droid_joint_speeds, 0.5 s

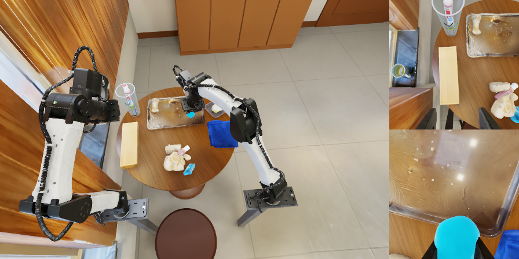R joints 35 137 129 -68 -2 23, 423 -3 92, 18 16 -97, 23 -97 -12, 33. L joints -12 72 98 -83 -7 -11, 260 274 330, 55 1 -84, 1 -100 0, 43. Camera -193 2 900, 53 -2 -85, -7 -100 -3

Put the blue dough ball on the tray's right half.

[-0.01, 0.04, -0.07, 0.12, 0.00, -0.06, 0.69, 0.00, 0.00, 0.00, 0.00, 0.00, 0.00, 0.53]
